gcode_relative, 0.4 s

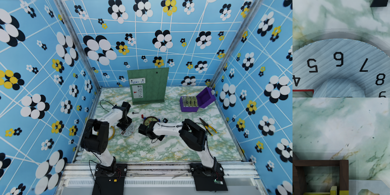R 248 -34 25, 45 -39 -80, -65 -76 0, 15. L 280 234 40, 4 -1 -100, 82 -58 4, 46. Camera -129 66 893, 64 1 -77, 0 -100 -2

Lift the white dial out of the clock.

T1 G91 G1 X0.0 Y0.0 Z0.0 A0.0 B0.0 C0.0 S0.0
T2 G91 G1 X0.3 Y-0.6 Z-1.0 A0.1 B0.2 C0.1 S61.5
